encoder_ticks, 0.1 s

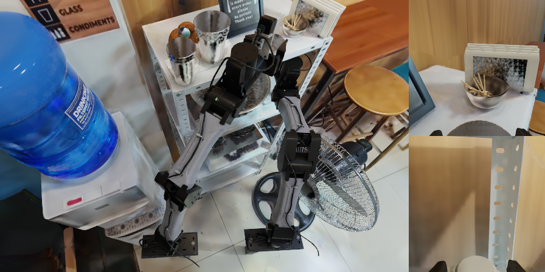R joints -7 124 108 27 -19 2, 655 -224 -141, 97 20 17, 20 -98 1, 52. L joints -39 115 146 -26 -1 -1, 437 -155 47, 78 -62 8, -62 -79 0, 61. Camera -83 47 458, 50 0 -87, -5 -100 -2
1967,3463,3277,2354,1834,2070,52,1609,3358,3709,1757,2040,2037,61

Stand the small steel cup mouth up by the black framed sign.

1967,3463,3277,2354,1834,2070,12,1609,3358,3709,1757,2040,2037,76
